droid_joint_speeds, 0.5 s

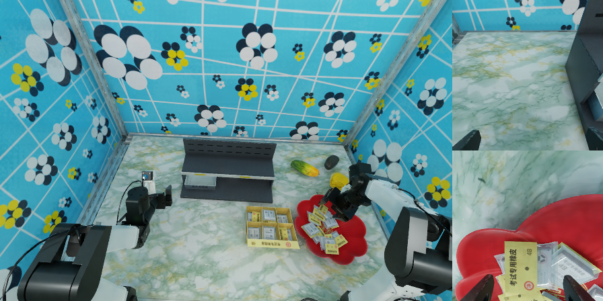R joints -14 101 68 -48 -13 29, 343 -352 55, 19 18 -97, -65 -72 -26, 62. L joints -1 89 22 43 -2 -2, 388 304 82, 92 2 -40, 3 -100 1, 93. Camera -51 45 797, 67 0 -74, 3 -100 3

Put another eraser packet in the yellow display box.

[0.00, 0.00, -0.01, 0.01, 0.01, 0.01, 0.47, 0.00, 0.00, 0.00, 0.00, 0.00, 0.00, 0.00]
